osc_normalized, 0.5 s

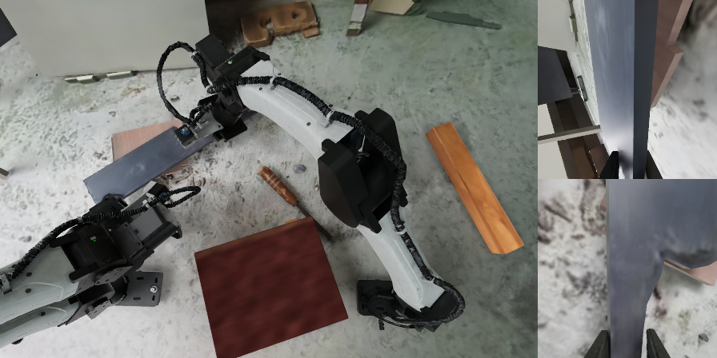R 354 127 49, -12 50 -86, 75 61 25, 28. L 181 327 67, 63 58 -52, -45 -28 -85, 17. Camera 94 -28 597, 27 2 -96, 3 -100 -1

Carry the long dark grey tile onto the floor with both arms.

[-0.012, 0.006, -0.030, -0.007, 0.014, -0.005, 1.00, 0.004, -0.003, 0.020, -0.003, -0.005, -0.022, 0.75]
